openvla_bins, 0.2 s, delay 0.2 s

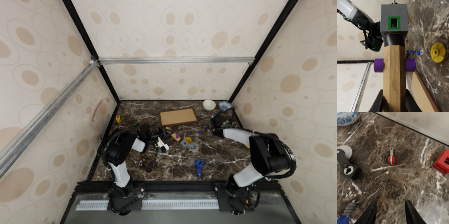R 405 143 831, 56 11 82, 57 66 -48, 38. L 23 144 732, 98 -11 15, -5 64 77, 28. Camera 799, 0 -63 -77

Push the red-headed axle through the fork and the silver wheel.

135 129 136 126 132 126 101 128 128 128 128 128 128 0
